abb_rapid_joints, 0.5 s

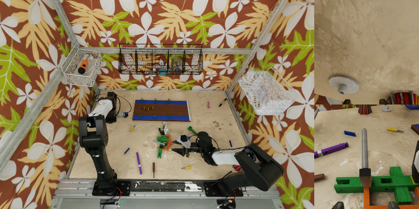R joints 30 84 15 45 -46 -17, 209 -42 88, 19 94 -30, 98 -20 -3, 45. L joints 5 113 87 -56 -17 80, 397 387 68, 9 30 -95, -95 -25 -17, 30. Camera -109 64 874, 63 0 -78, 0 -100 1
T_ROB_R: MoveAbsJ [29.9,83.6,15.2,44.7,-45.8,-16.7], vmax, fine, tool0;
T_ROB_R: g_MoveTo 44.6;
T_ROB_L: MoveAbsJ [5.1,113.0,87.1,-56.2,-16.7,80.2], vmax, fine, tool0;
T_ROB_L: g_MoveTo 30.0;

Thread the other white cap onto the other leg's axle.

T_ROB_R: MoveAbsJ [29.1,82.7,14.2,47.0,-47.3,-17.1], vmax, fine, tool0;
T_ROB_R: g_MoveTo 44.1;
T_ROB_L: MoveAbsJ [6.6,122.5,101.1,-64.6,-25.8,88.5], vmax, fine, tool0;
T_ROB_L: g_MoveTo 30.8;
